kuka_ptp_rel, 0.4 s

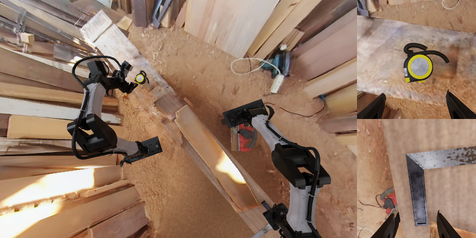R joints 168 129 107 -56 -7 -24, -482 -231 47, -24 -8 -97, -23 97 -3, 53. L joints -1 104 72 -41 28 55, 389 229 82, 26 -46 -85, -86 -51 1, 79. Camera 0 1 850, 12 6 -99, -33 -94 -10

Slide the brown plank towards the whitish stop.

R: PTP_REL {A1 -0.14, A2 -0.26, A3 -0.62, A4 0.96, A5 1.58, A6 5.33}
R: GRIP(53.6)
L: GRIP(79.3)
